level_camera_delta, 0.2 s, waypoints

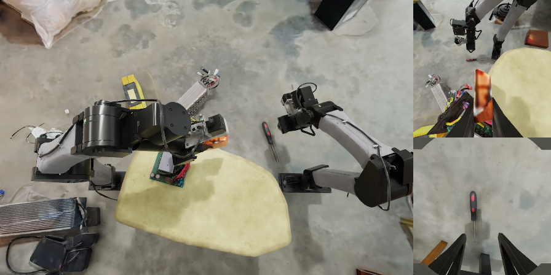R 330 825 310, -5 98 21, 97 0 25, 58. L -4 492 138, 68 72 13, 18 1 -98, 24. Camera 985, -1 96 29, 100 1 0

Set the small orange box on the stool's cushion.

R500500500500500500501 L531508440500521496476
